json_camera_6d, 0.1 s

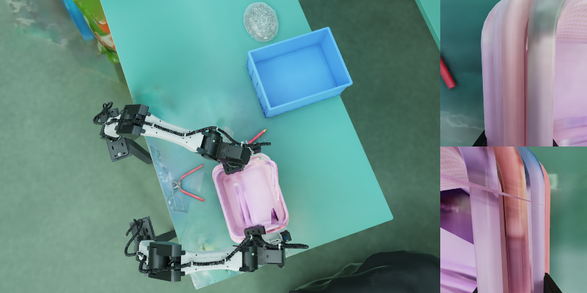R 144 306 1227, 25 -18 95, 27 96 10, 40. L 70 67 1273, 42 29 86, 27 86 -43, 41. Camera 1362, 0 -19 -98
{"right": {"position": [0.144, 0.306, 1.227], "rotation": [0.928, -0.234, -0.290, 0.273, 0.956, 0.104], "gripper": 0.040}, "left": {"position": [0.070, 0.067, 1.273], "rotation": [0.866, -0.412, -0.282, 0.271, 0.863, -0.427], "gripper": 0.041}}

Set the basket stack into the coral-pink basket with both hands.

{"right": {"position": [0.141, 0.311, 1.235], "rotation": [0.930, -0.246, -0.273, 0.278, 0.957, 0.083], "gripper": 0.000}, "left": {"position": [0.067, 0.072, 1.283], "rotation": [0.874, -0.416, -0.250, 0.287, 0.859, -0.424], "gripper": 0.000}}
